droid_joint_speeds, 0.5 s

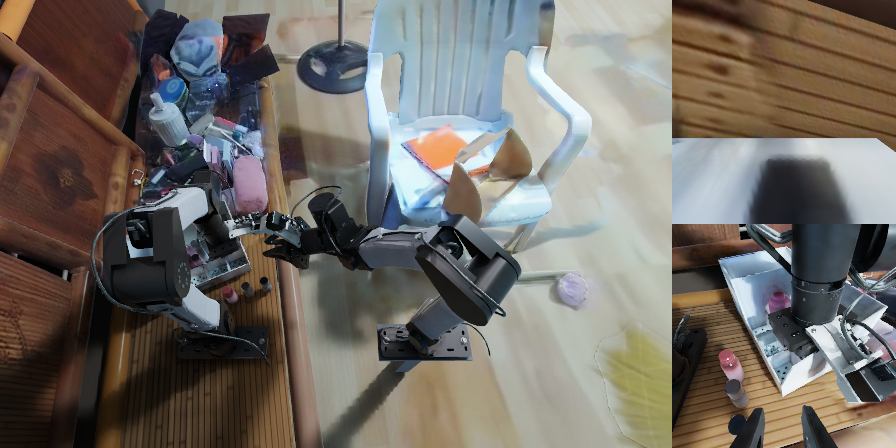R joints 47 85 34 23 -36 -18, 183 123 135, 5 92 -38, 100 -6 0, 27. L joints 6 87 45 -46 4 71, 229 247 25, 1 -6 -100, -90 -43 1, 13. Camera -170 -28 856, 50 0 -87, 0 -100 0

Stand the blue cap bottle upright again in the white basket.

[0.00, 0.00, 0.00, 0.00, 0.00, 0.00, 0.70, 0.00, -0.15, -0.04, 0.00, 0.00, 0.01, 0.89]
